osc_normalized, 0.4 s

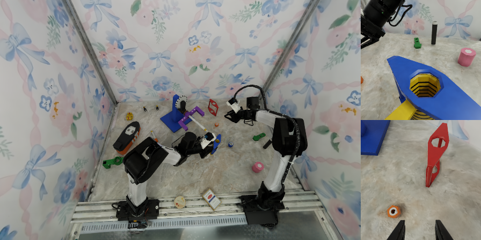R 511 -239 98, 56 53 -64, 68 -74 -2, 33. L 270 -94 127, 25 -93 -26, -96 -26 1, 29. Camera -123 113 859, 62 -3 -78, -5 -100 1

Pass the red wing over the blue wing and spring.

[0.074, 0.015, -0.037, 0.007, 0.002, -0.002, 0.28, 0.000, 0.000, 0.000, 0.000, 0.000, 0.000, 1.00]
